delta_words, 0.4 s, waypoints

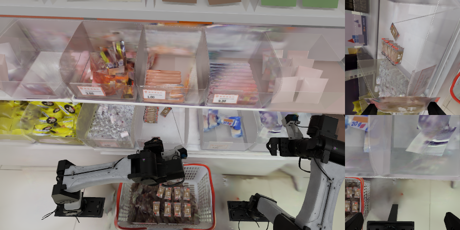R 443 655 295, 1 89 45, 100 -1 0, 95. L -46 677 299, 0 58 81, 16 80 -58, 60. Camera 838, 2 83 55, 100 -2 0

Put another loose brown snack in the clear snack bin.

R right 0 L right 27 up 23 away 90 tipaway 13 tipright 8 close 7
